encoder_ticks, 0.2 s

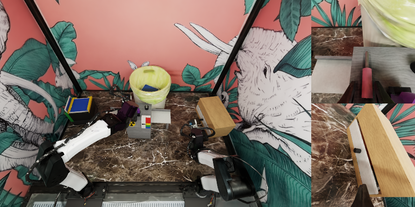R joints 9 76 15 33 35 -28, 323 -356 94, 79 -47 -38, -13 -74 66, 0. L joints -41 88 73 -29 -33 -26, 372 93 229, 80 -1 -60, -2 -100 -1, 31. Camera -122 -35 904, 63 -3 -77, -1 -100 3
2148,2913,2216,2421,2448,1733,0,1578,3051,2880,1713,1676,1752,31

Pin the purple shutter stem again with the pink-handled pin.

2148,2913,2216,2421,2448,1733,0,1578,3052,2882,1714,1686,1751,30
